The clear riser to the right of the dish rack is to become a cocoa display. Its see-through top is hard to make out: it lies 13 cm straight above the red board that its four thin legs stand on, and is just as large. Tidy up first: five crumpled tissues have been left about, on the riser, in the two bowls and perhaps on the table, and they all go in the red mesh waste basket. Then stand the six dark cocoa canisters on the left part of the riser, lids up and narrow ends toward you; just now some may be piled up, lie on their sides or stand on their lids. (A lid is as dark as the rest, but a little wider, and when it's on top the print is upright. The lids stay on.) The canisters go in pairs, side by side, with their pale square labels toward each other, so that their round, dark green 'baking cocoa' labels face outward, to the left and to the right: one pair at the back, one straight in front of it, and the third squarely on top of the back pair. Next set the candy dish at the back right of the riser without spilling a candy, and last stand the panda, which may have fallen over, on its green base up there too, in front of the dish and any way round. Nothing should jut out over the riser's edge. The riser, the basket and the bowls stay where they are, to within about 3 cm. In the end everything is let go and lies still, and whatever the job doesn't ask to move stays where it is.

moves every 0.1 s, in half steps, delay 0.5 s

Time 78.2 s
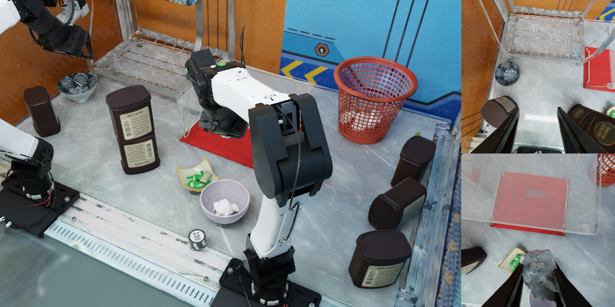C543 R502665442520585548593499464039 L406642491521582554593500464057

R540458541512502507490
R533460540512498507490
R538458546512498507490
R552452555514500506490
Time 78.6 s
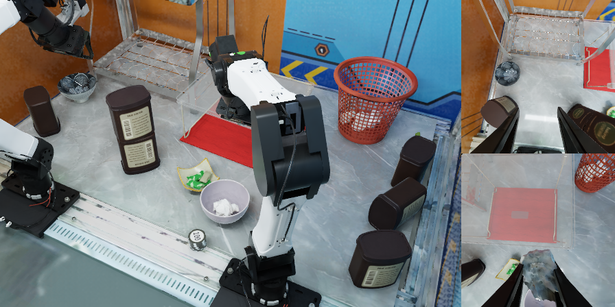C543 R513659447521584549590502457039 L406642491521582554593500464057

R540458545513500505490
R536458542515498504490
R541458547515496504490
R556452555518498505490
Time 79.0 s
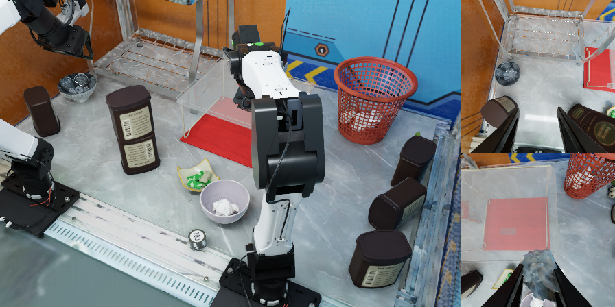C543 R522656451524584549588503452039 L406642491521582554593500464057

R544456548517498503490
R540456549517496503490
R544454554519494502490
R558450563521494501490
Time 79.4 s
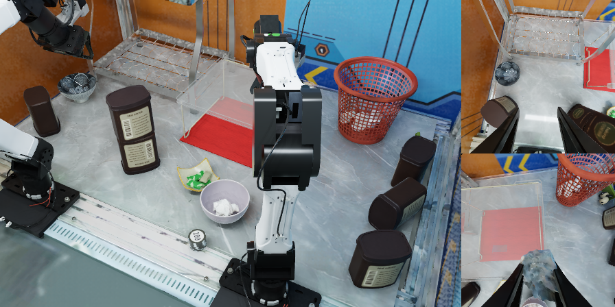C543 R532653457526583548585503448039 L406642491521582554593500464057

R546458549518496500490
R543456552520492499490
R545454556521492498490
R561450566523492497490
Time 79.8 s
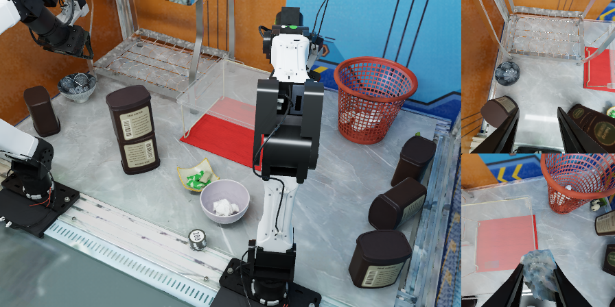C543 R542651462528583548583504445039 L406642491521582554593500464057

R549454554521494498490
R547456555521492497490
R549456558522488496490
R564454567524488495490
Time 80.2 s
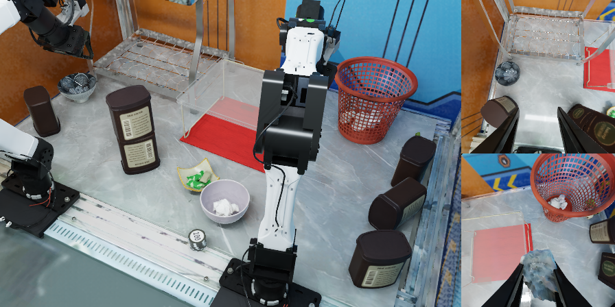C543 R551650465530582548582504443039 L406642491521582554593500464057

R552458555522490496490
R552460557522490494490
R552460561522488491490
R566458570524486490490
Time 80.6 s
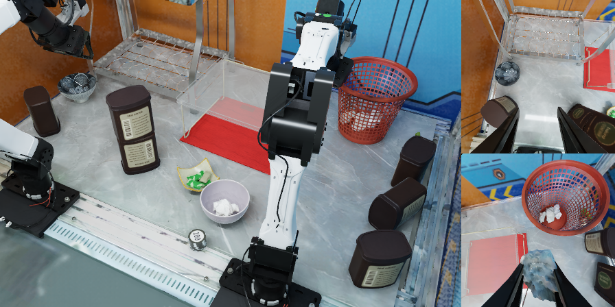C543 R561648470532580550581504442039 L406642491521582554593500464057

R551462558522488491490
R553468559522488491490
R553470563524486490490
R566472575528484489490
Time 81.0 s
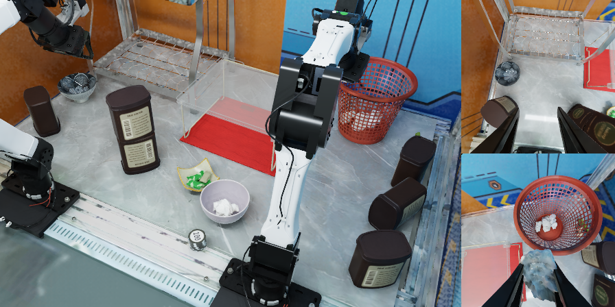C543 R571648476534579552581504442039 L406642491521582554593500464057

R551472559524486490490
R549482558523486489490
R545484565523486489490
R549486572525484488490
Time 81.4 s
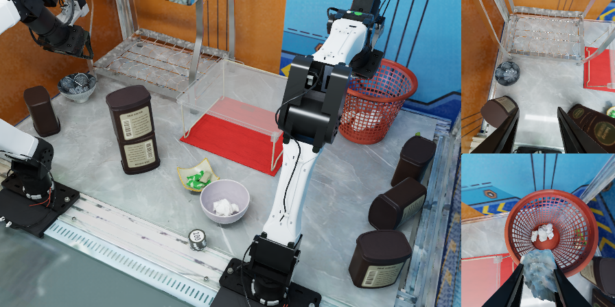C543 R581649481535576554582502443039 L406642491521582554593500464057

R541484560523486489490
R529486550522488491490
R519480548521490492490
R514478551521490492490
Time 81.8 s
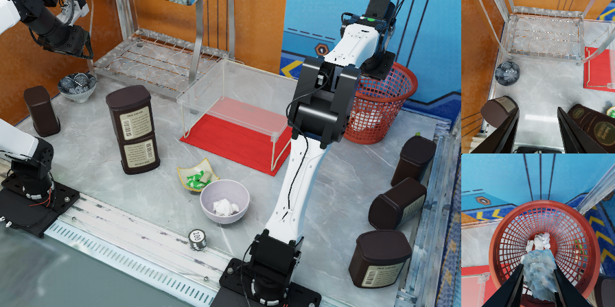C543 R590653487536574557583502445039 L406642491521582554593500464057

R515482548520490495490
R510478542518490496490
R509472540520492495490
R510468538520492495490
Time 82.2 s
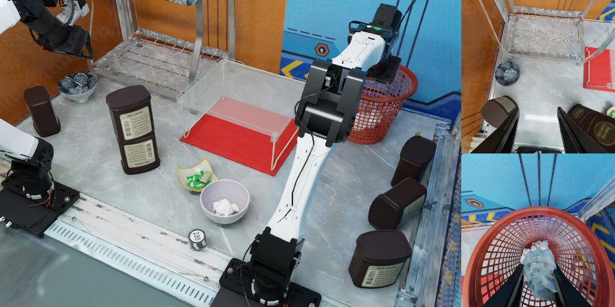C543 R596658492536572559585501447039 L406642491521582554593500464057

R509468536518492496490
R510472538518492496490
R509476536516492497490
R505474533516492497490
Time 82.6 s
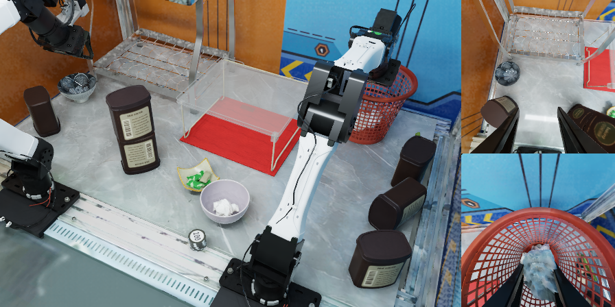C543 R598662495536572559585501448039 L406642491521582554593500464057

R503468530516492497490
R502464526518492496490
R502460526518492496490
R502460526518492496490
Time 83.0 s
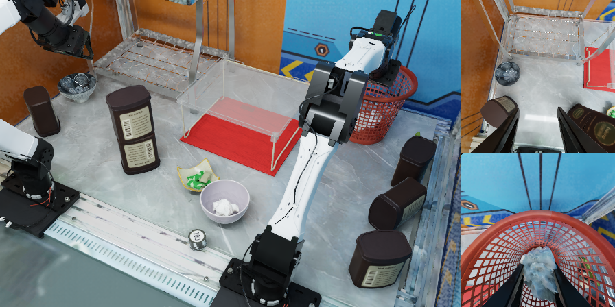C543 R599663496536572560585501448038 L406642491521582554593500464057

R502462526516492497490
R502462526516492497490
R501462524516492497490
R501466524516492497490
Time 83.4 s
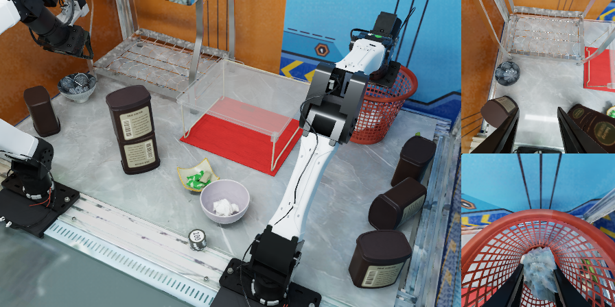C543 R599665497536572559585501448038 L406642491521582554593500464057

R500468522516492497490
R500468522516492497490
R500466522516492497490
R500468522514492497490
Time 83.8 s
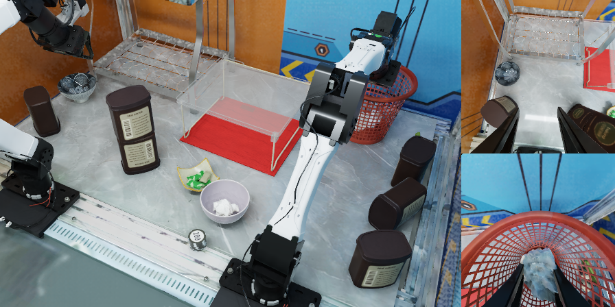C543 R599664497536572560585501448038 L406642491521582554593500464057

R500468522514492497490
R500468522514492497490
R500468522514492497490
R500468522514492497490
R501470520514494497490
R502476517512496497490
R503484510508498498490
R501488506
R502490504
R502490504
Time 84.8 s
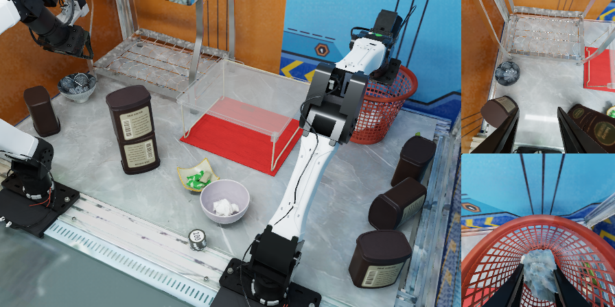C543 R599663499535570562586502449038 L406642491521582554593500464057

R502490504
R502490504
R502492504
R502492504504500498525
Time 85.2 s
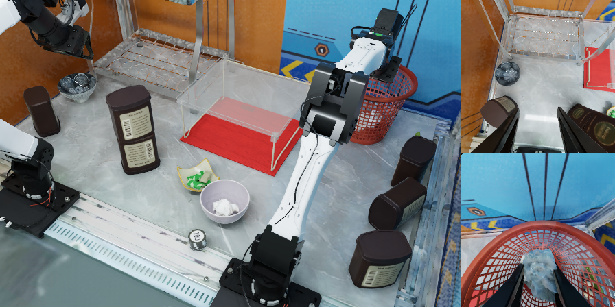C543 R599661500535568565587503450038 L406642491521582554593500464057

R502492504504500498525
R501492502502500499522
R501494502
R500494500
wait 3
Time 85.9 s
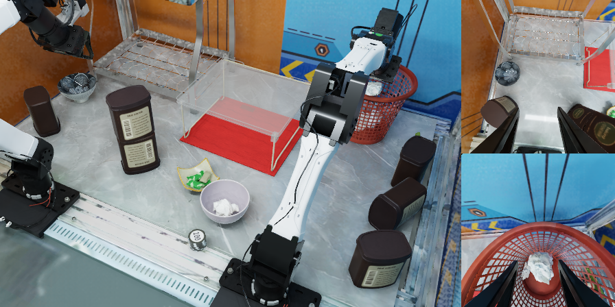C543 R599661500535567565587503450061 L406642491521582554593500464057

hold
R489486478497498499500
R478472460494498501500
R461458439487494500500
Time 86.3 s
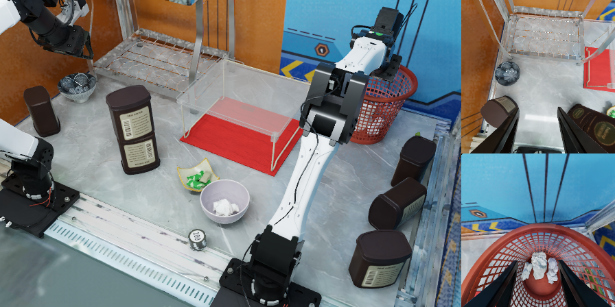C543 R599660500535567566587503450061 L406642491521582554593500464057

R450428429486490498500
R442412424484486495500
R452432439487486495500
R442458437483484497500
R432482435479482499500
R419486426475478499500
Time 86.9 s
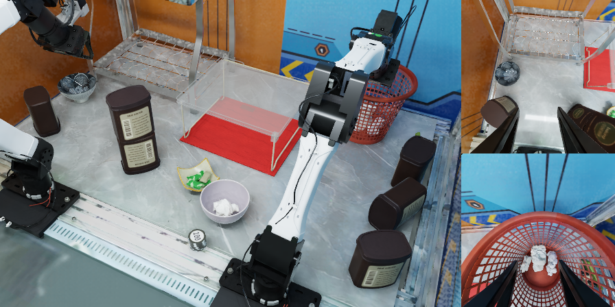C543 R597661496533571562587502452061 L406642491521582554593500464057

R433478446484482499500
R427474447486480498500
R421484443485478496500
R410496431479474497500
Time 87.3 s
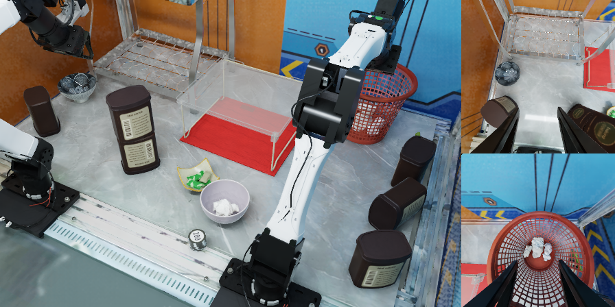C543 R592650488532573561590496457061 L406642491521582554593500464057

R427490447483478497500
R430490448485478496500
R427500442483476497500
R414512429479472497500
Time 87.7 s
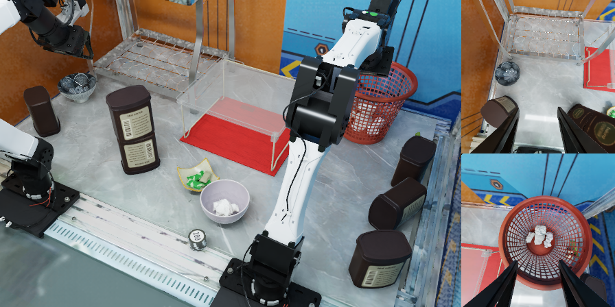C543 R583649479527578556594492466061 L406642491521582554593500464057

R430504443483478497500
R431502445485476496500
R429506441483474497500
R418516429479472497500
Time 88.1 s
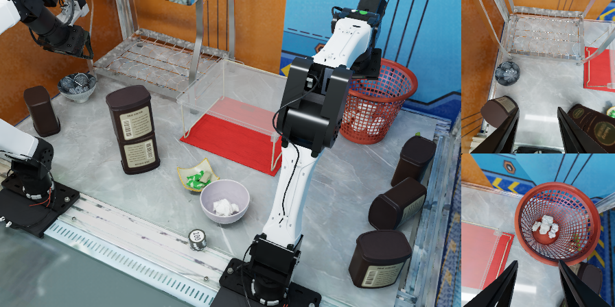C543 R574649472523582552596488476061 L406642491521582554593500464057

R434510443484478499500
R435510441485476496500
R432514438483474497500
R423520429480470496500
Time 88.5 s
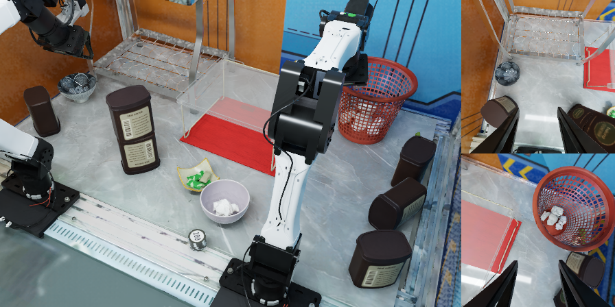C543 R565650466519585549598486487061 L406642491521582554593500464057

R417520427480466496500
R420522423478464495500
R427520429479468494500
R427522429478466495500
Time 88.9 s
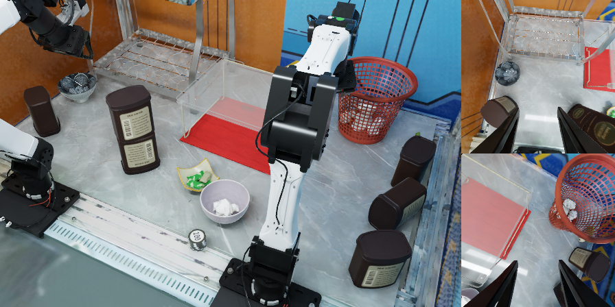C543 R556653459514588545599484500061 L406642491521582554593500464057

R427526424478464495500
R438524428479468494500
R439524425479466494500
R436524424479462494500
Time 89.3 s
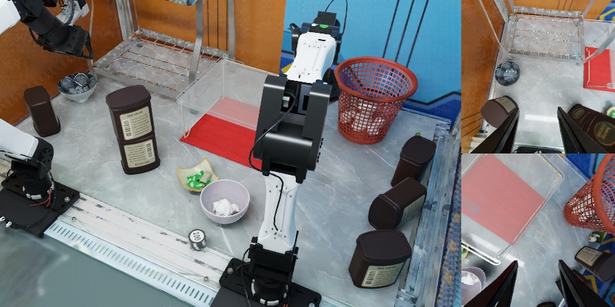C543 R545656451509592539597483518061 L406642491521582554593500464057

R447522433481468494500
R443524430481464494500
R441526426480462492500
R454524433481468494500
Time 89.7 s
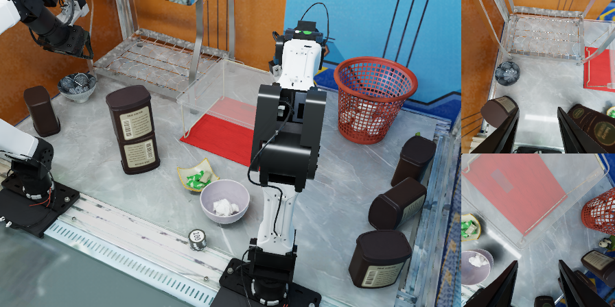C543 R534659444503594533592484535061 L406642491521582554593500464057

R453524432480466492500
R452526430480462492500
R439532421479452490500
R438534419479450490500
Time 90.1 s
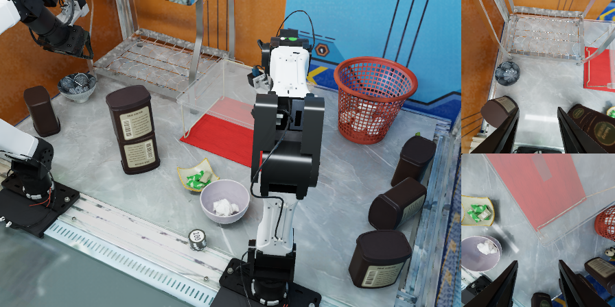C543 R525662437500596528584485552061 L406642491521582554593500464057

R443534421479450490500
R450536425479450490500
R453540427481450489500
R458540432483452488500
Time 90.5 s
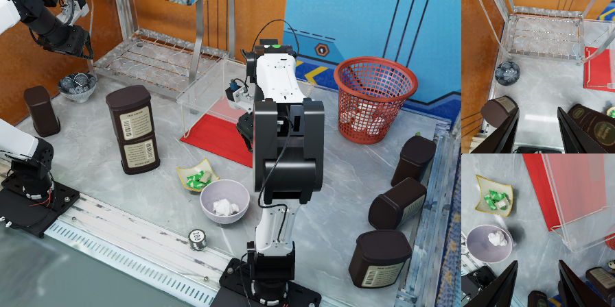C543 R516665431497598522572487568061 L406642491521582554593500464057

R474528446487464491500
R483528457491470491500
R490530465491476491500
R488536461489476492500
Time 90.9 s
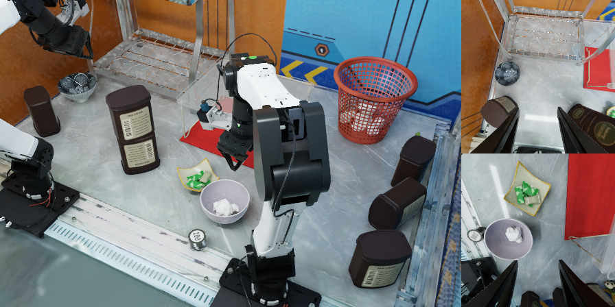C543 R504671422495599512548491587061 L406642491521582554593500464057

R491532464489478492500
R498528470491484491500
R503526470489490492500
R507526470489492492500
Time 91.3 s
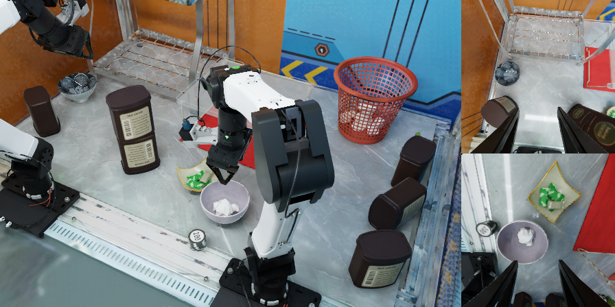C543 R499675418495600509534493594061 L406642491521582554593500464057

R509528469488494490500
R510530466487494491500
R509528469487494491500
R511524468488494490500
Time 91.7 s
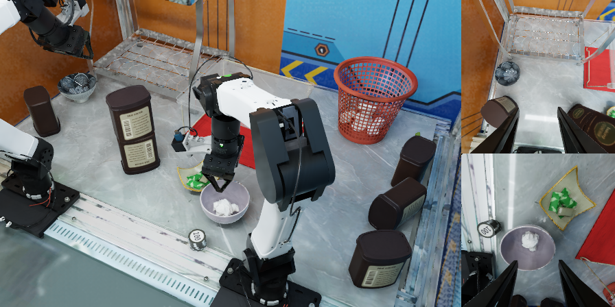C543 R496678416496600507525494597061 L406642491521582554593500464057

R510518471489494492500
R510514471490496494500
R511512472490496494500
R513512471489498492500
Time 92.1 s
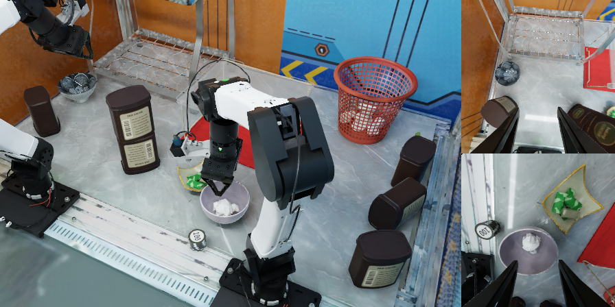C543 R496681415496600506523495597061 L406642491521582554593500464057

R513512471489498492500
R513512471489498492500
R513510471490498494500
R513510471490498494500
